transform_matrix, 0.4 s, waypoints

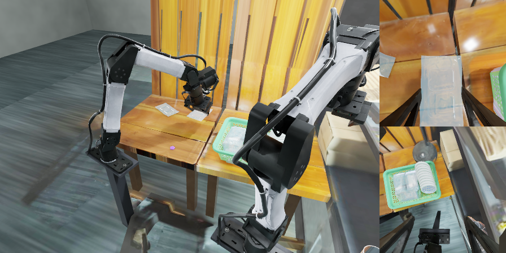R 270 -352 311, 50 0 -87, -1 -100 0, 92. L 387 135 93, 44 9 -90, 12 -99 -4, 68. Camera -360 -354 641, 66 48 -58, 59 -81 0
right matrix: 0.867 -0.009 0.498 0.270 -0.009 -1.000 -0.002 -0.352 0.498 -0.003 -0.867 0.311; gripper: 0.092
left matrix: 0.892 0.122 0.436 0.387 0.093 -0.992 0.087 0.135 0.443 -0.037 -0.896 0.093; gripper: 0.068

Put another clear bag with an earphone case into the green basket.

right matrix: 0.867 -0.008 0.499 0.270 -0.009 -1.000 -0.002 -0.352 0.499 -0.003 -0.867 0.312
left matrix: 0.723 -0.561 0.403 0.396 -0.496 -0.828 -0.263 0.020 0.481 -0.010 -0.876 0.151; gripper: 0.050
